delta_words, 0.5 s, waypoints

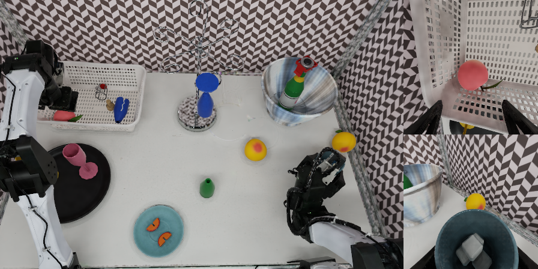R 396 744 322, 66 25 71, 73 0 -68, 77. L -427 729 500, -20 96 19, 98 20 5, 83. Camera 851, 3 87 49, 100 -3 0

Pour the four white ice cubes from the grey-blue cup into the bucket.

R right 5 up 72 away 74 tipnear 19 cw 2 tipright 16 close 41 L open 1
